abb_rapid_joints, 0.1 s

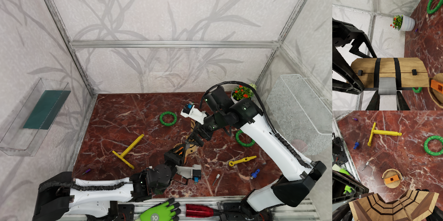R joints 35 88 100 -74 -22 -20, 244 -51 287, 14 56 -82, 89 -43 -14, 93. L joints -76 68 32 29 -42 76, 191 -13 249, 83 -56 -8, -16 -10 -98, 23. Camera -124 66 885, 63 -1 -78, -1 -100 1
T_ROB_R: MoveAbsJ [35.3,87.9,100.0,-74.2,-21.6,-19.5], vmax, fine, tool0;
T_ROB_R: g_MoveTo 93.0;
T_ROB_L: MoveAbsJ [-76.3,67.8,32.3,29.0,-42.2,75.9], vmax, fine, tool0;
T_ROB_L: g_MoveTo 22.6;

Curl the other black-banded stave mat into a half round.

T_ROB_R: MoveAbsJ [36.6,89.4,102.2,-73.5,-21.1,-18.9], vmax, fine, tool0;
T_ROB_R: g_MoveTo 92.9;
T_ROB_L: MoveAbsJ [-76.0,67.7,31.9,28.4,-45.5,76.5], vmax, fine, tool0;
T_ROB_L: g_MoveTo 0.0;
